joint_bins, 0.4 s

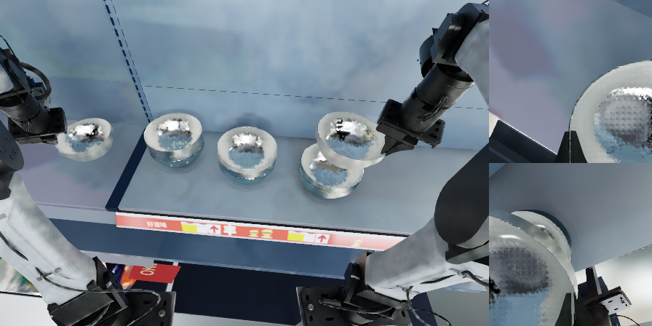R joints -21 85 83 -83 -4 14, 251 -315 202, 9 3 -100, -57 -82 -8, 4. L joints 29 108 85 -45 -3 11, 379 455 117, 30 23 -93, 35 -93 -12, 3. Camera -79 -1 575, 63 -4 -78, -4 -100 2

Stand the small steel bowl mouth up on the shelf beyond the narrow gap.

132 126 115 138 128 132 0 131 134 123 137 129 129 0
